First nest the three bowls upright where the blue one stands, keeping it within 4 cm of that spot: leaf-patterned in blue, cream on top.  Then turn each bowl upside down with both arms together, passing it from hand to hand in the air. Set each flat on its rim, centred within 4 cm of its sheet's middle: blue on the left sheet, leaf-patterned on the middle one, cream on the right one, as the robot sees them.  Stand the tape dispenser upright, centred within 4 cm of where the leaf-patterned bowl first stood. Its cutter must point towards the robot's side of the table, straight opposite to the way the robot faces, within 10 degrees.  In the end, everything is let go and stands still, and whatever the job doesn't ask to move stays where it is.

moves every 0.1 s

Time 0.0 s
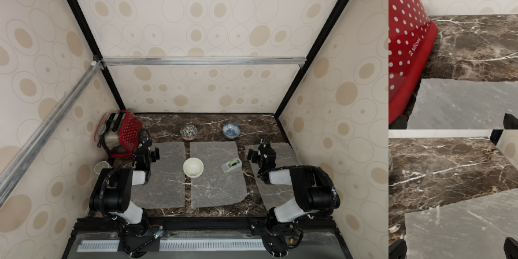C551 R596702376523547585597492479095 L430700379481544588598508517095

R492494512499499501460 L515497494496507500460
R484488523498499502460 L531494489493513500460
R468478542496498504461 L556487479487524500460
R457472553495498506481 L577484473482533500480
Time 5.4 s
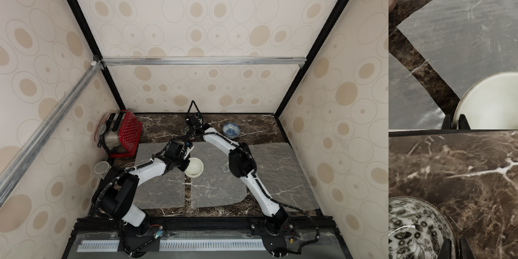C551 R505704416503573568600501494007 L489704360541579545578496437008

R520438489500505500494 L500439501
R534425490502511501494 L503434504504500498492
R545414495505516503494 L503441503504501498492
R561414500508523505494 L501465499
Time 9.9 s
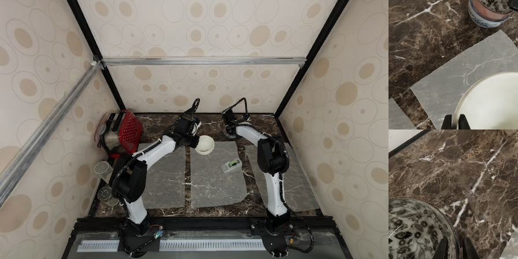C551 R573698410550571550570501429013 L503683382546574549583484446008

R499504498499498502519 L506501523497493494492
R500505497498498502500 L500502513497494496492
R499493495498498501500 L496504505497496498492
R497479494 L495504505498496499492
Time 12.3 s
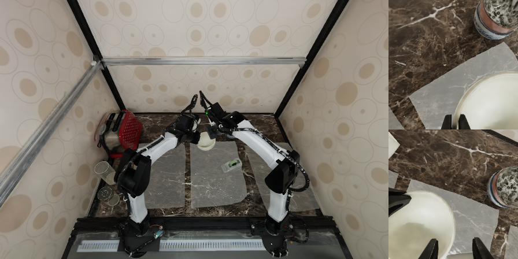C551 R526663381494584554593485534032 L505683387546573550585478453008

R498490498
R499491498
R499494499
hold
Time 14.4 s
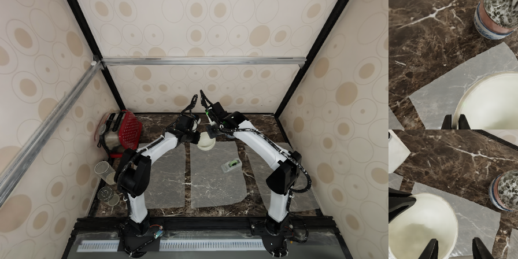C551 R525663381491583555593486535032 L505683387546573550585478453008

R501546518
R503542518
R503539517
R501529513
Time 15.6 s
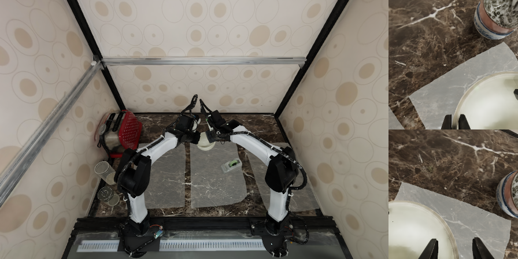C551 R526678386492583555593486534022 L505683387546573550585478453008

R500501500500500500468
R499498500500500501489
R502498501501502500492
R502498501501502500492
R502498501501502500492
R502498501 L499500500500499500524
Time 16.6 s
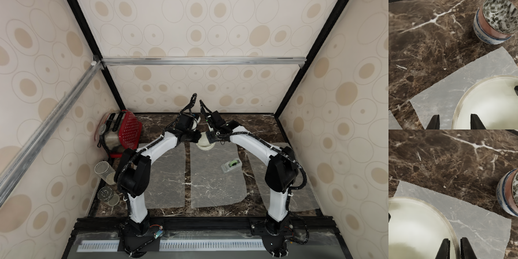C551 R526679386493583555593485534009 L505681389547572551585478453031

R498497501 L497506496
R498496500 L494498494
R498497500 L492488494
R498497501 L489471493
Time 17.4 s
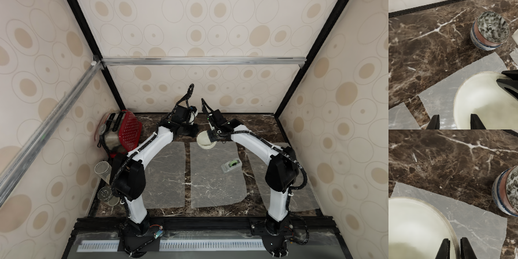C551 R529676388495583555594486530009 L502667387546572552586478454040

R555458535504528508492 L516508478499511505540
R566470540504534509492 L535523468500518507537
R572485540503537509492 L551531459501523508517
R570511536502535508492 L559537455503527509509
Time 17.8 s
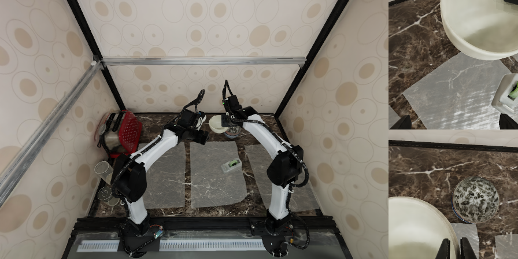C551 R550666402506579561600495496009 L512671378550574544579482441086

R565526534502533508492 L560537459505527508500
R555534531503525506492 L559540463506526508500
R546537531504519505492 L558542465506526509500
R533538525504511503492 L557542464506526509500
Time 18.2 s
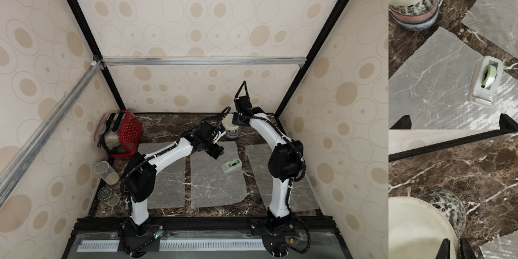C551 R570677410519580557596499471009 L532681364556577532560490421087

R522536522504505503492 L557540464507526508500
R510531516505502502492 L548530472507522506500
R501527513505500502492 L540519480507518503500
R497523510505499502492 L524509492506511501500
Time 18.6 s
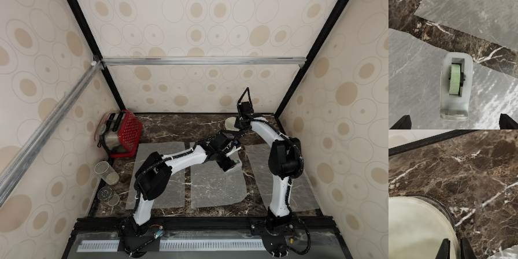C551 R575688413521580557594500467009 L546690353557579522542496409087

R496520509504499502492 L512504499505506500500
R496516506 L505504502503504500500
R497512503 L504505501502503501500
R497509501499499501524 L504505501502502501500
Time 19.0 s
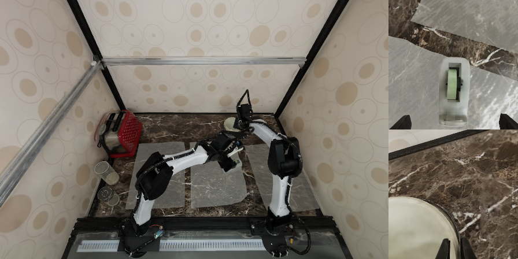C551 R574690415520578560594502467011 L547690353558578523539498408087

R498508500499499501524 L503505501
R498508499499499501518 L502506501
R499509498 L502505500
R499510496497499500500 L501503499
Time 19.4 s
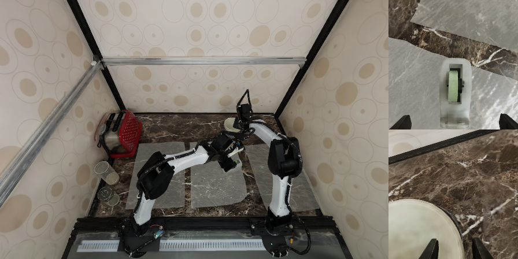C551 R574690416519577561594503467032 L547691354557579523538499408087

R500509496497499499500 L501501499
R500495495
R499482494
R498461491498499499500
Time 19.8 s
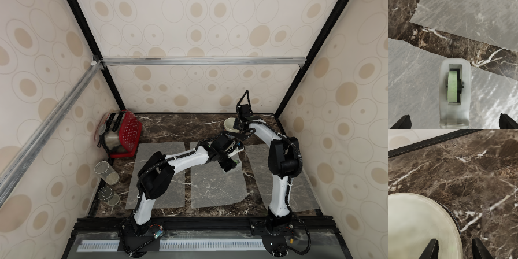C551 R574691414519579559594502467032 L548691354557579523538499407087

R497441490500497500500
R498443489502494500505
R499454485501490500505
R499468485501492500500
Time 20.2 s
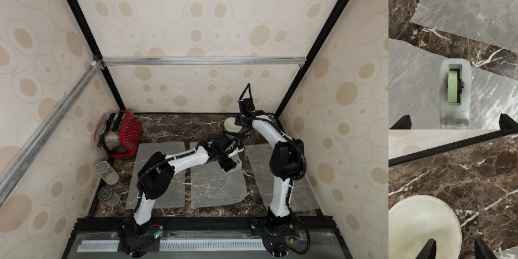C551 R573679413515579560596502472036 L548691354557579523538499407087

R499479490500494500500
R501486492
R502489493
R502487494
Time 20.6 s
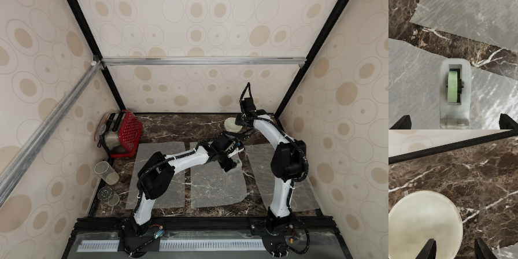C551 R572678412513579560597502476036 L548691354557579523538499407087

R503487495
R503486496
R502487498
R501491499
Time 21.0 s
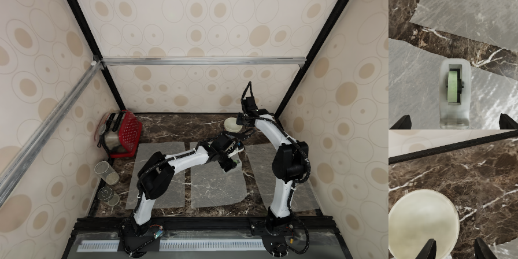C551 R573675410513579560597502476036 L548691354557579523538499407087

R499496500
hold
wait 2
L507516502500501500500
L514532504
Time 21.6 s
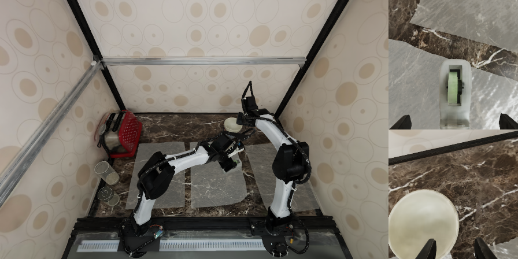C551 R573675410513579560597502476036 L549693354558578523538499407087

L518544505499502500500
L519549505
L517541506
L516532507
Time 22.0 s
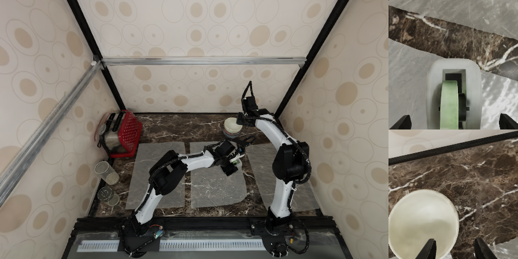C551 R573675410513579560597502476036 L553709355556580521536499407087

L513516506502501497500
L509504505502501497500
L507497504502501497500
L505496503
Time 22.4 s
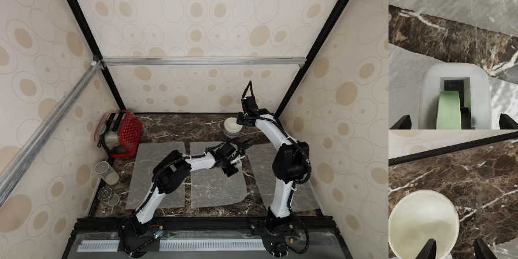C551 R573675410513579560597502476036 L554712356557580521536499407087

L504497502
L503497501
L503498501500500499460
L502499501500500500460
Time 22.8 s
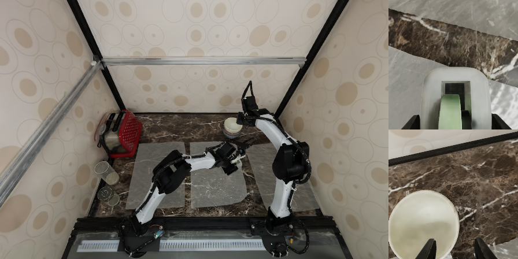C551 R573675410513579560597502476036 L555711356558579522536499407062

L502499500500500500460
L501500500500500500460
L501500500500500500460
L501500500500500500460
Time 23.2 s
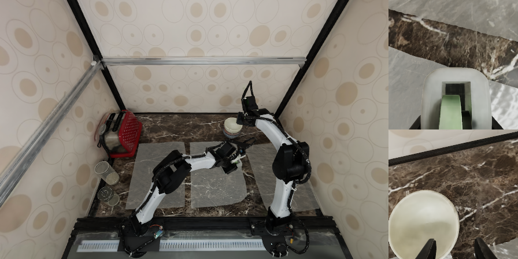C551 R573675410513579560597502476036 L555711356557579522536499407056

L501486500
L501473500
L499451502
L498431504501499498490
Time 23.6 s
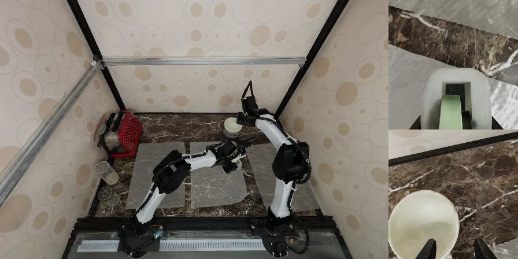C551 R573675410513579560597502476036 L554709355554582519536498407056

L490421514503493496490
L481417524504488495490
L464427537504480495490
L451438551504472495490
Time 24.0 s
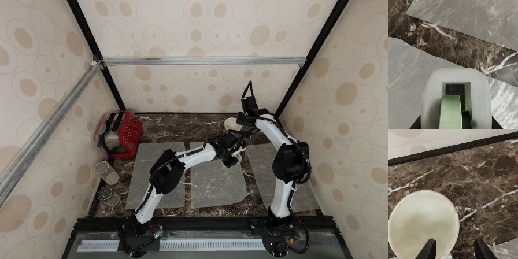C551 R573675410513579560597502476036 L550697360551583522544497410056

L438452563505466496490
L433461568505462497490
L432466566506461496490
L433467564507461496490
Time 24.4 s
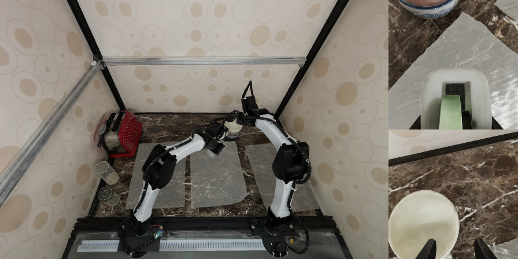C551 R573675410513579560597502476036 L531696380537585537572499431056

L434466563508461495490
L434466564509461496490
R505514509 L433466566510460496490
R509526517501500499500 L434470569511460496490
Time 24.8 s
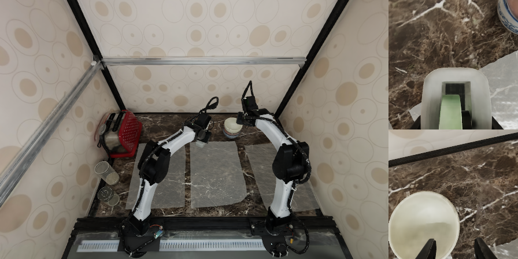C551 R573675411513578561597503476036 L511692398521584551592501462056

R509536519 L439483562509463497490
R509543517 L443495553507467498490
R506543510 L455506538506474499490
R503541507 L465510529507479499490
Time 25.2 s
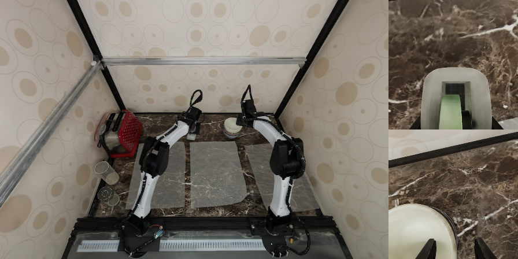C551 R576685417515577562597502475036 L495698413504583555599502490056

R501529503 L478512521508486499490
R500520501 L489515516510490499490
R500513500 L493515513509493499490
R500512498 L493514513509494499490
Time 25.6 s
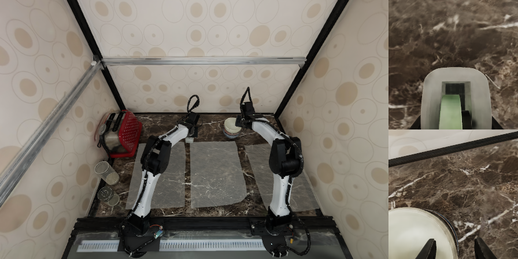C551 R576688418515576563597502475036 L492707414500584555600502496056

R500513496497499500500 L494507514509495499490
R501514496496499500500 L495500514510495498490
R501513496496499500500 L494497511508495499490
R501511497497499500500 L492496508506495500490
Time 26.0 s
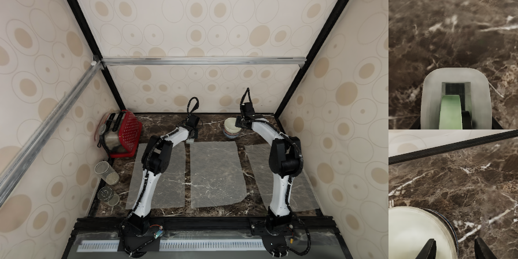C551 R576690418514577562597502476036 L493712416502581558600500497057

R500507497498500500464 L491496506505495501524
R499503498499500500464 L491496506505496501524
R500500499500500500487 L491496505504496501521
R501499499500501499493 L490499501502496502500
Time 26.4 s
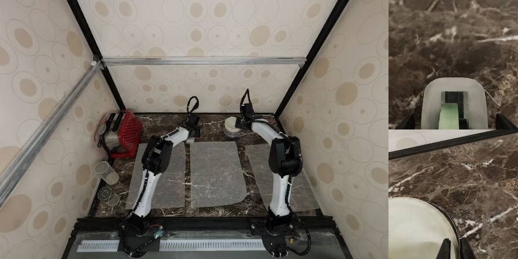C551 R576691418513578561597502477008 L493710418502578562600500498079

R501499499500501499493 L490501498500496502500
R501499499500501500493 L492501497499497501500
R501499499 L495486496
L498470494
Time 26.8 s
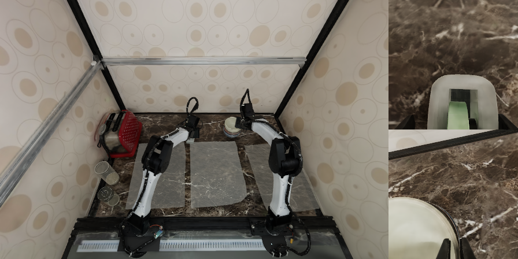C551 R576691418513578561597502477008 L492711417499579562600501500079

R501485499 L500447491500501500500
R501472499 L503425490
R499450498499499499493 L513412490503505495500
R496429500501497499493 L523413486503509492500
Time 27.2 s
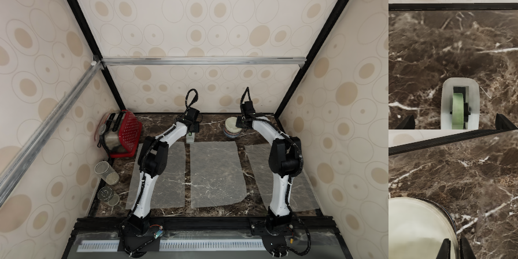C551 R576686416514580558597499476008 L492692416500577564600499500079

R488426500503492497493 L540428478502517488460
R482435497502487494493 L555442473501523485460
R472461488498478489493 L570451470501531482475
R461477483496471486493 L581451470503536479495
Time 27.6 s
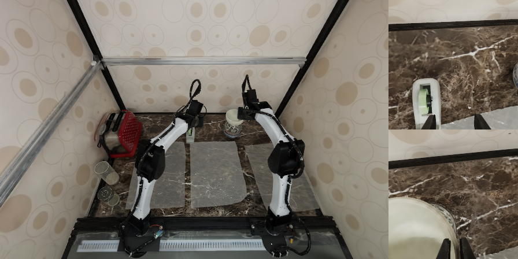C551 R573670415513580559599492488008 L507676411523574563597485483037

R451490481496464483493 L574453475505534480500
R447492481498460482493 L564454479507530481500
R455491485501464486493 L542461487507521486500
R463486488503469490493 L525468492506514490500
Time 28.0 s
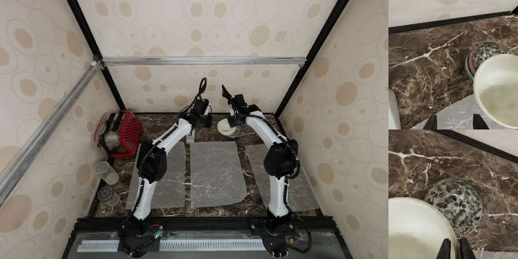C551 R558677409508585553593475526008 L522671406546568557588472462036

R477474496507480496493 L516471495505509494500
R486465502510488500493 L512473496505507495500
R491462505511493503493 L510475496505506496500
R493462505510496505493 L509479496504506497500
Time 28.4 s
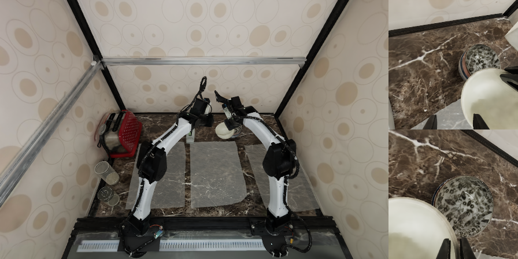C551 R555679407506585552588471537008 L523669405550566556586470459036

R493463505510497505493 L508481496504505497500
R493464505510497506493 L506483497504504498500
R493466505509498505493 L503490497502502499500
R495473505508499504493 L502496499
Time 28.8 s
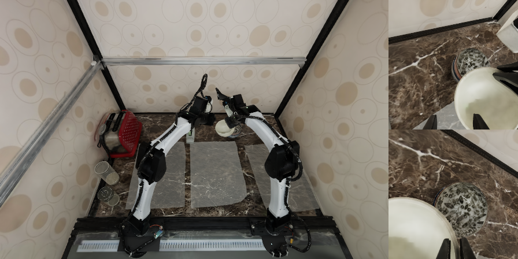C551 R555672407503582557588471537008 L525664405554563556584470454036

R496485504505499503493
R498496503 L499503501
R499502502 L499503501
R500503501 L499503501
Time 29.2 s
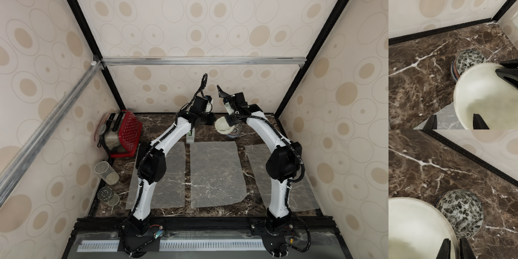C551 R554669408501580560589472537008 L525663404554563556584470454036

R500503501 L499503501
R500503501 L499503501
R500503500 L499503501
R500503501 L499503501
R500503500 L499504501
R500503500 L499504501
R500503500 L500504500
R500503500 L500504500
R501503500 L500504500
R500503500 L500504500
R500503500 L500504500
R500503500 L500504500
R500503500 L500504500
R501503500 L508513507
R500503500 L516523514498500500500
R501503500 L521531516
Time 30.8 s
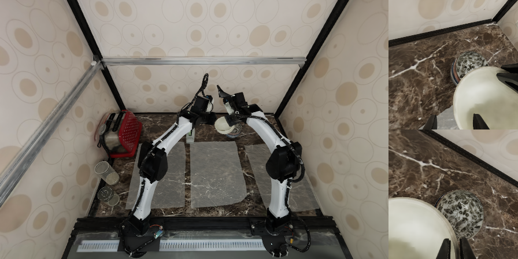C551 R554669408500580560589472537008 L527665407554563556583469454036

R500503500 L521536514
R500503500 L517533509
R500503500 L516524509
R500503500 L511511508503499497500
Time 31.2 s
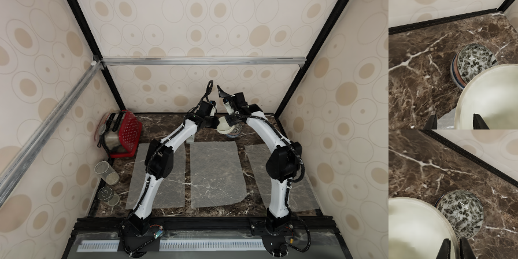C551 R554669408500580560589472537008 L532676409553566553583469454036

R501503500 L507505507503499498500
R500503500 L504504505
R500503500 L502506503
R500503500 L501507503
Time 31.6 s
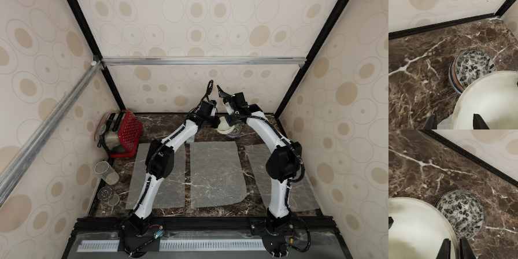C551 R554669408500580560589472537008 L533675410555563555583469453036

R501503500 L501507502
R500502500 L501508502
L501508501
L501507500498500500464
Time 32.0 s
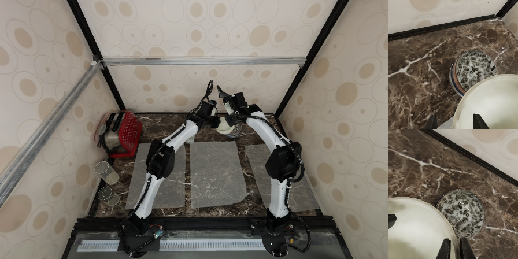C551 R554669409500580560589472537008 L534676411554563555583469454025

L500505499499500500464
L500502499499500500486
L499501499499499500493
L498500499499499500493
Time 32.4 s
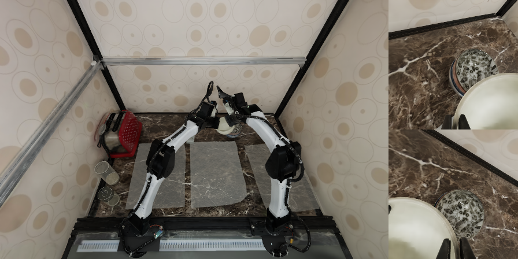C551 R554670409501580560588472537008 L534677411555563555583469454008

L498500499499499500492
R501499499500501500525
R501499499500501500525
R501499499499501500518
R501500498 L502492501
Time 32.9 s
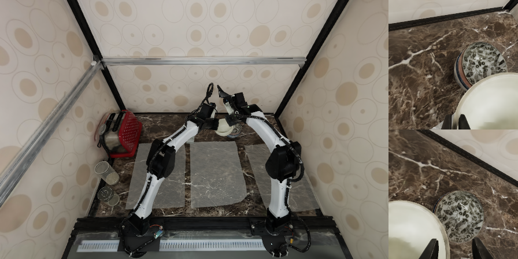C551 R554669409501580560589472536032 L532681410551567554585470457008

R501500498 L504487503503501497492
R501501498 L504487503504501497493
R498489495 L504487503504502497493
R494477492 L504487503503502497493
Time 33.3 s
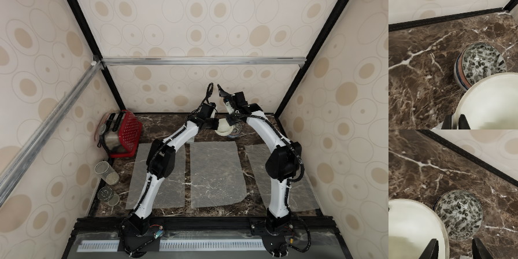C551 R554666409501580560589472536032 L533680410552566554585469457008

R492466487500504503500 L504488502503501498493
R490465480499509507500 L503489501503501498493
R493476472496515513540 L505489500498500493493
R498479469496521518540 L507490497493499487493
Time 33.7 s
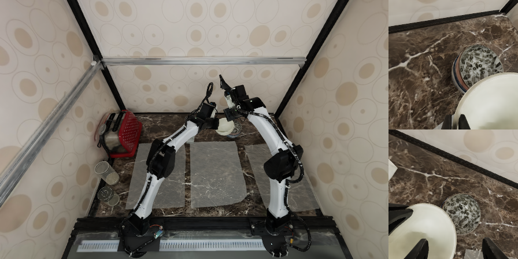C551 R551655405500579562594479527061 L534679410554565554584467456008

R503485466497527524536 L511492492483497479493
R506483464500532529517 L514493490475495473493
R507483462501534532509 L516494487468495470493
R504481467504536534500 L515496488465494469493
